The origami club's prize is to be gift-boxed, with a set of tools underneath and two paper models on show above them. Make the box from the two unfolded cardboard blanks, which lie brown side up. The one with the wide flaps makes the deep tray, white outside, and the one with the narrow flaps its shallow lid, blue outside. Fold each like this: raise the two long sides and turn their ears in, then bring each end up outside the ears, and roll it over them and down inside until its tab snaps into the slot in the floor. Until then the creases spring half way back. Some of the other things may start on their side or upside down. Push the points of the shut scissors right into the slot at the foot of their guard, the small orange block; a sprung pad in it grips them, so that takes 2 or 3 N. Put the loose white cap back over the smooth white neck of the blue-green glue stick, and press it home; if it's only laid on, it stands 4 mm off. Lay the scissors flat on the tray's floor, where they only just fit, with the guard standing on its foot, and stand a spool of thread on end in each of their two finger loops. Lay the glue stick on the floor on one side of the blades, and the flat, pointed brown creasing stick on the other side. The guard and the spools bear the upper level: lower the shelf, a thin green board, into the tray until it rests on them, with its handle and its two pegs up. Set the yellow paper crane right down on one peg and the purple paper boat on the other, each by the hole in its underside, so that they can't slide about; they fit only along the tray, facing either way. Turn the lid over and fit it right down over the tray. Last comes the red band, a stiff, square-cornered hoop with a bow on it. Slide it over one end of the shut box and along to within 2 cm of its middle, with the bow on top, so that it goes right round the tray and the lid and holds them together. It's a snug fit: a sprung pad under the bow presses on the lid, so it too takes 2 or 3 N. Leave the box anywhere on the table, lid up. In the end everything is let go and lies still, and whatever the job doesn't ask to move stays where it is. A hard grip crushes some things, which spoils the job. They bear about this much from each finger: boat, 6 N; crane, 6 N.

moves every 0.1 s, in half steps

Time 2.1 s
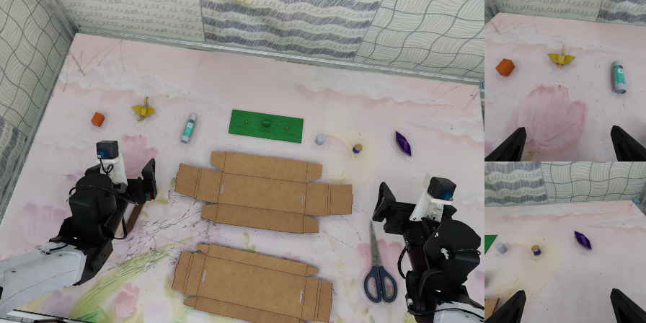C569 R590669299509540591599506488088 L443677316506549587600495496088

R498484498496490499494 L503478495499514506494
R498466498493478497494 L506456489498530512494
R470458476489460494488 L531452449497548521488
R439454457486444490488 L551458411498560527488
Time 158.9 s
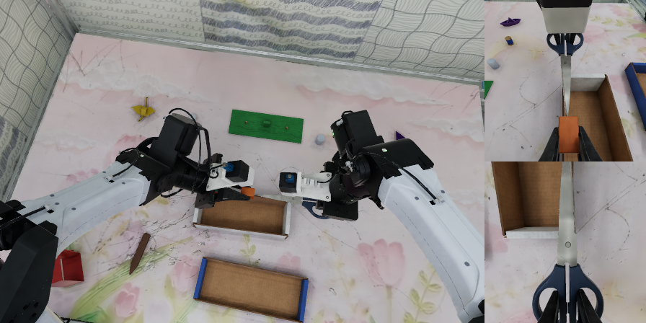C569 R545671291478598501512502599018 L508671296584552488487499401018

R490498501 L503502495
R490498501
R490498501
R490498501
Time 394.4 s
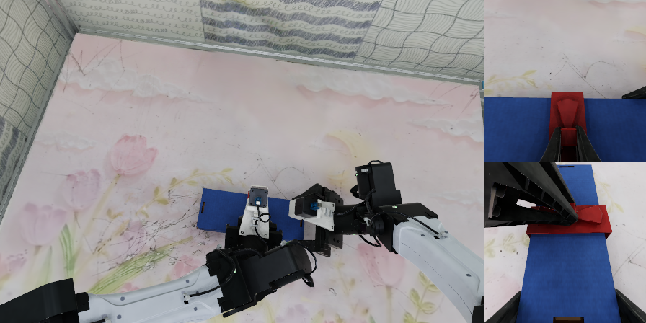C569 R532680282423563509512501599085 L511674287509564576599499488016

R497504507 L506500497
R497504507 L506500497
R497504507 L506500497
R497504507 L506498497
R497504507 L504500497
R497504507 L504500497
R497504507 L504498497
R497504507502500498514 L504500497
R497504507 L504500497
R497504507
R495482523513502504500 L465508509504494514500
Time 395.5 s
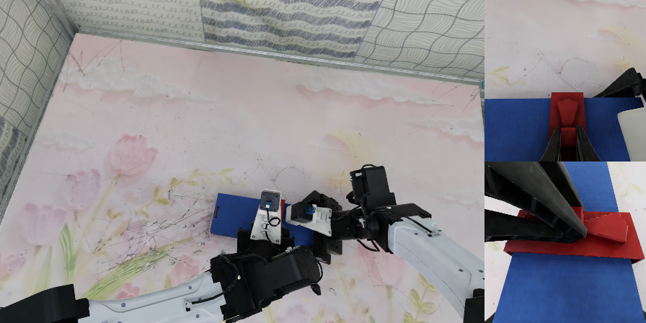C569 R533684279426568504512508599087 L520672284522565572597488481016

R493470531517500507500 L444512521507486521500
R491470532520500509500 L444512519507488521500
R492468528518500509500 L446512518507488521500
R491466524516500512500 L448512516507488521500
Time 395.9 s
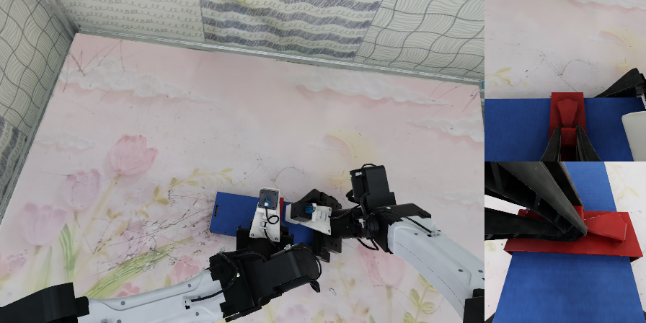C569 R533684280426567506512505599087 L519672285521565573598488483016

R493452519512500510500 L453512509505490521500
R491434518507500509500 L460514504503494520500
R496412515507500509500 L464514501503496518500
R502394514507500509500 L469514499500498516500
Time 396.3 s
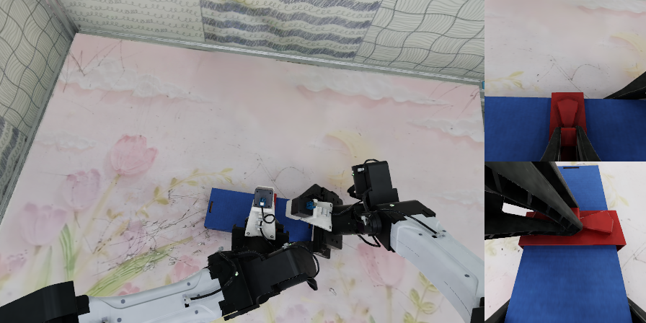C569 R532680282426567507513504599087 L516672287516563576599492486016

R541390502507498509500 L481512495498500512500
R575396491505498507500 L499504492
R567426490505498507500 L509500493496504499500
R536452486505496505500 L511500492495504497500
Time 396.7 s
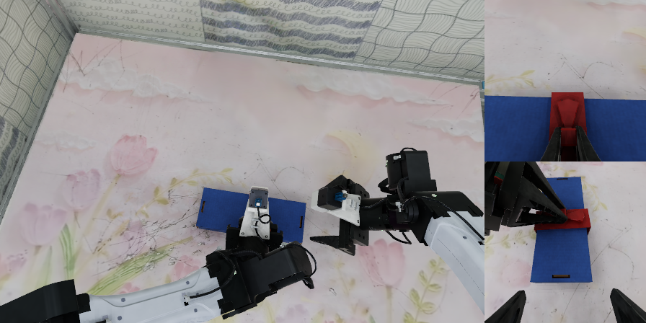C569 R542668282426566510515503599087 L512674287510563577599498488016

R504470487505492507500 L511500492495504497500
R495472495507494507500 L511500494495504497500
R496470503509496507500 L509500495
R497470507511496506500 L510500497
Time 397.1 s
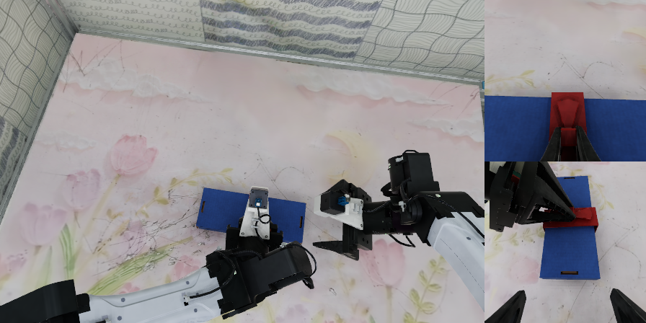C569 R542667280425566507513505599087 L512673287510564576599498488016

R497474509511498506500 L510500497
R500480510509498505500 L508500497
R499488508 L508500497
R499494506 L508500497
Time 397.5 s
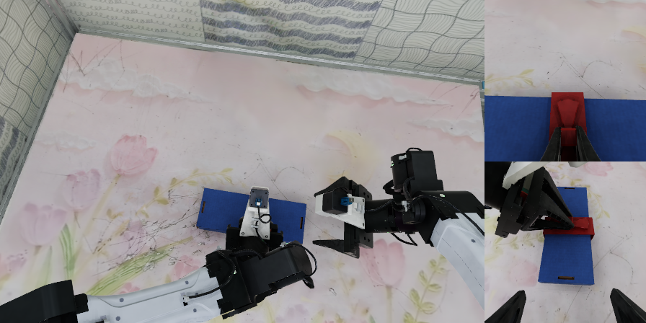C569 R541664281423564508511501599087 L512673287511564576599498487016

L508500499
L506500499
L506500499
L504500499
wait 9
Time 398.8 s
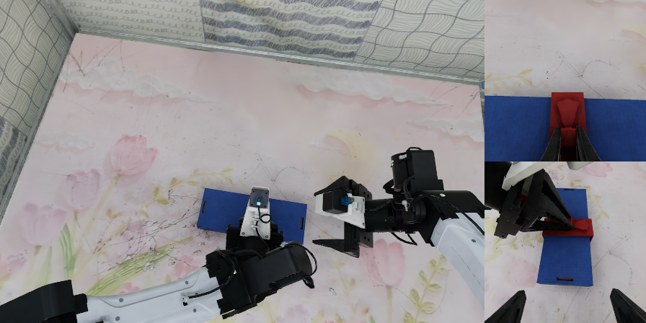C569 R541664281423563508511500599087 L512673287511565575599498487016

L502500502500500500525
L500500500500500500525
L496500501500500502516
L488504500
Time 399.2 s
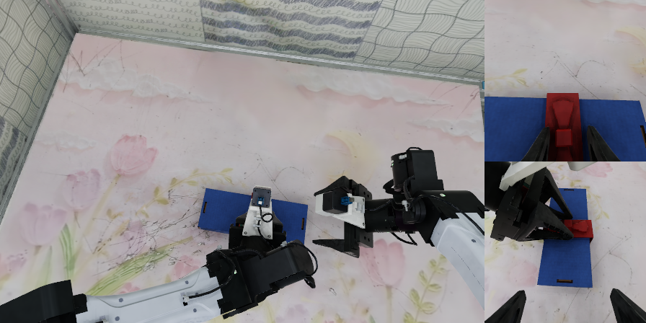C569 R541664281423563508511500599087 L514673286514565574599494486039

L479488483501498506500
L474470463501498506500
L447458474501498508500
L418456494501496510500
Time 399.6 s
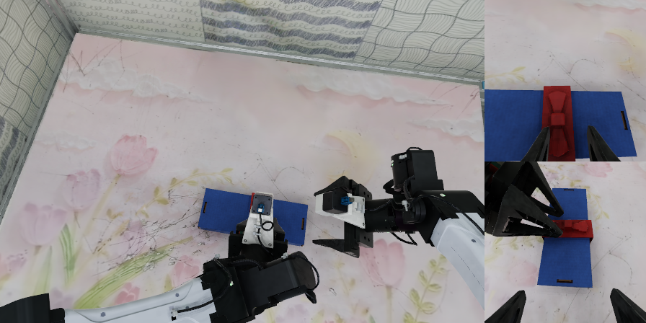C569 R541664281423563508511500599087 L514667282519565574598491484039

L416478509502494512500
L406494518500494516500
L410502520499498520500
L410502520499500520500
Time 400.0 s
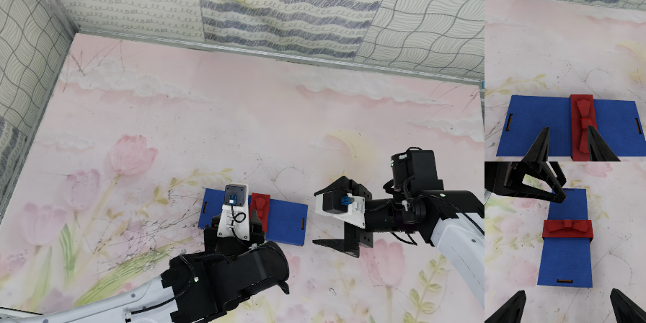C569 R541664281423563508511500599087 L503661285516564576599490487039

L433502514498500516500
L445506508498502516500
L448512506496504517500
L444514506496502517500
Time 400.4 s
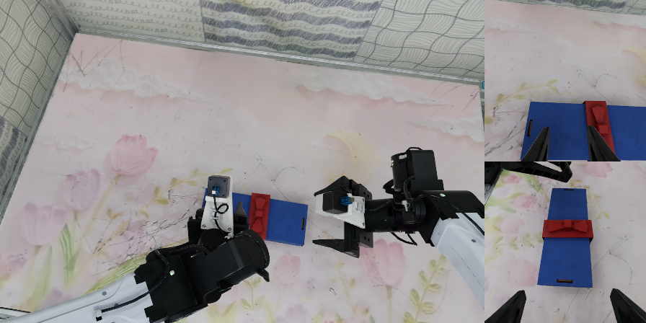C569 R541664281423563508511500599087 L497658288516563576599491487039

L448510506498502514500
L456510503498502514500
L460516502496502515500
L462516502496502515500
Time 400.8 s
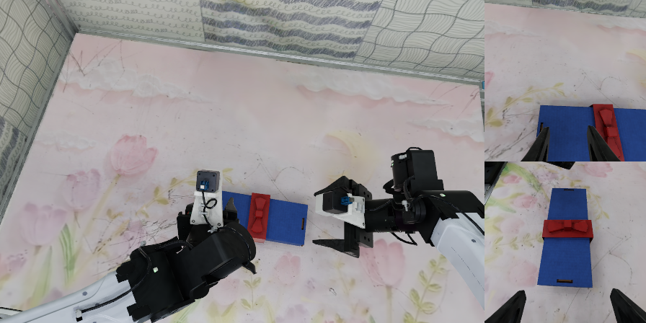C569 R541664281423563508511500599087 L494657289516563576599491487039

L462516502496500515500
L460516500496500515500
L464518499496500515500
L467522497496500515500
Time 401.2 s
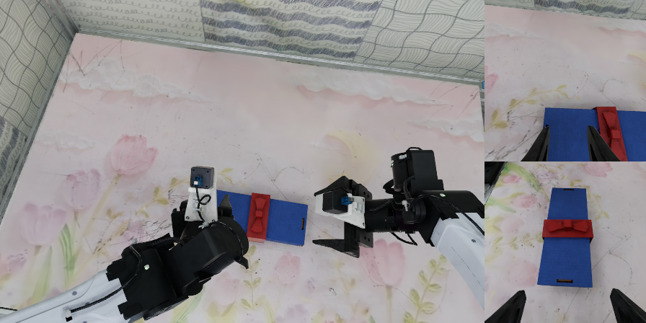C569 R541664281423563508511500599087 L492655290516563576599491487039

L473524496496502515500
L473526494496502515500
L473524496496500513500
L475522496496500513500
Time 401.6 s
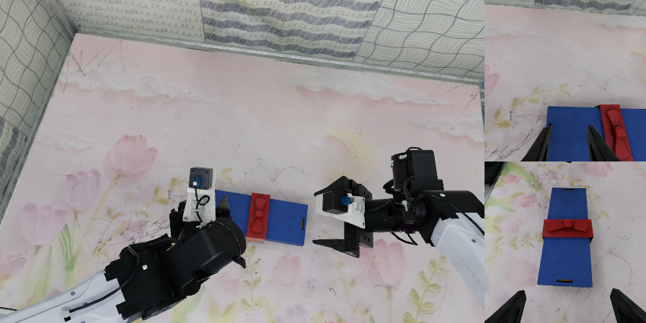C569 R541664281423564508511500599087 L490657290515564576599493486039

L479516497498500510500
L487512496499500508500
L491506497
L496502501
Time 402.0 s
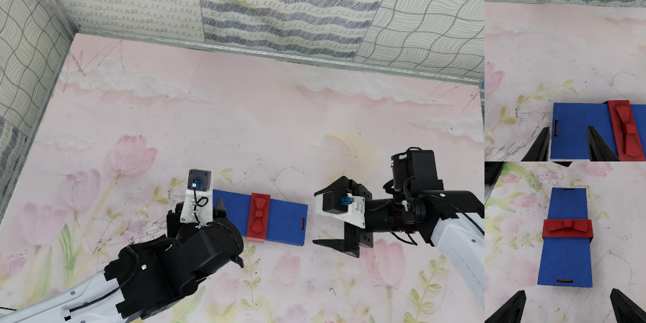C569 R541664281423564508511500599087 L489658289513565575599496486039

hold
hold
hold
hold
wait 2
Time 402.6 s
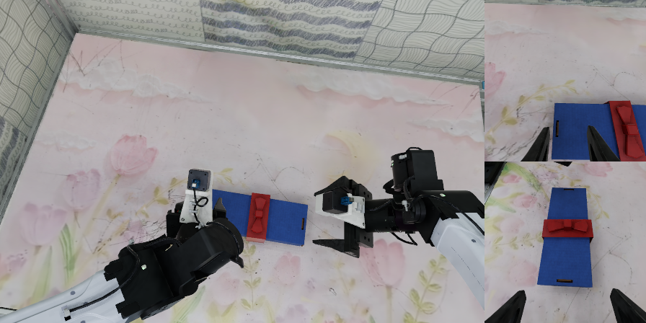C569 R541664281423564508511500599087 L488658289513565575599497486039

hold
hold
hold
hold
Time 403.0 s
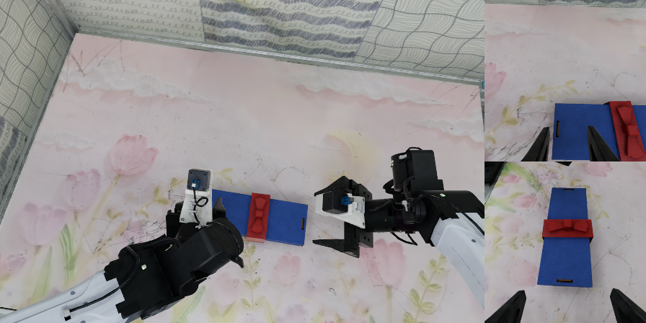C569 R541664281423564508511500599087 L488658289512565575599497486039

hold
hold
hold
hold
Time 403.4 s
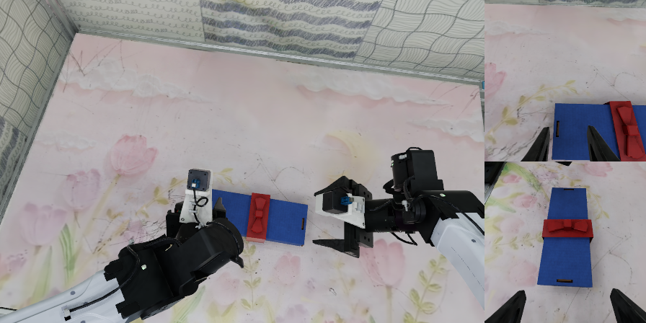C569 R541664281423564508511500599087 L488658289512565575599497486039

done
